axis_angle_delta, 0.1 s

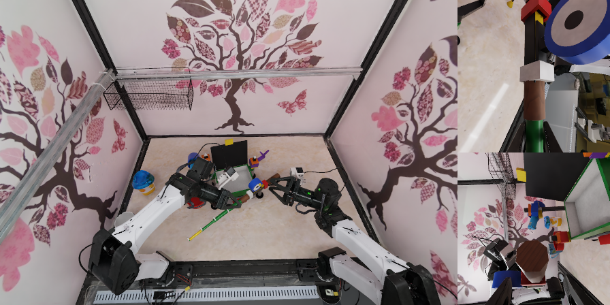R 250 -116 237, 47 88 -7, -4 -6 -100, 57. L 182 30 229, -16 -84 -51, -59 -33 73, 15. Camera -125 60 888, 64 -1 -77, -3 -100 -1

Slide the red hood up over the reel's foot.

right position: 0.0 1.0 0.2; rotation: -0.34 -0.61 0.72 3.3; gripper: 5.8
left position: 0.1 0.0 0.0; rotation: 0.38 -0.44 0.81 0.5; gripper: 0.0
